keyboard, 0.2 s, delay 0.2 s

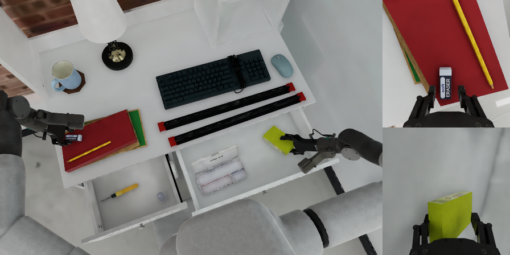R 393 1123 299, -63 74 23, -53 -63 56, 65. L -429 948 282, 21 98 -1, -2 0 -100, 37. Camera 1028, 0 95 31, 100 0 0

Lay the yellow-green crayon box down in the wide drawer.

R> d11 r11 s9 L> x1
